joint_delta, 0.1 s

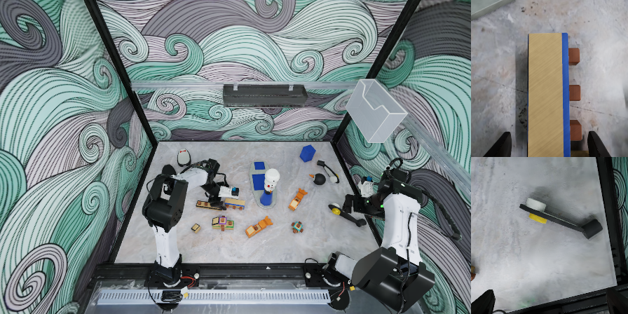R joints -33 67 63 -73 -4 -18, 191 -415 168, 24 -6 -97, -27 -96 0, 95. L joints -19 111 69 -41 28 79, 310 111 24, -5 -48 -88, -99 16 -3, 67. Camera -138 68 869, 66 -1 -75, 0 -100 0

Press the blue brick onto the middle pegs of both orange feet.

R500500500500500500499 L489507489516509486501
